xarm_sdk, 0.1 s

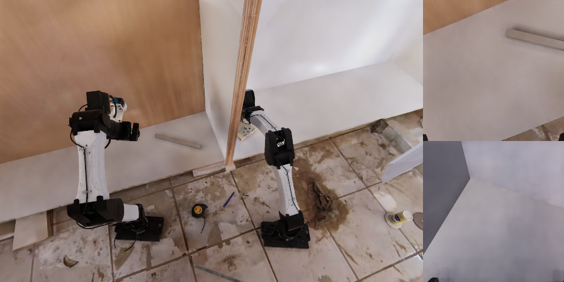R 609 -55 106, 59 55 -59, 68 -73 -1, 88. L 274 347 316, 46 -2 -89, -2 -100 1, 95. Camera -184 4 992, 54 1 -84, 4 -100 1
right.set_servo_cartesian([609.1, -55.2, 106.0, -179.5, -53.7, 42.4])
right.set_gripper_position(792)
left.set_servo_cartesian([273.8, 347.0, 315.7, 179.3, -27.3, -0.7])
left.set_gripper_position(850)

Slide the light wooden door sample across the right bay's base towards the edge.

right.set_servo_cartesian([607.8, -62.3, 91.3, -179.7, -51.3, 41.2])
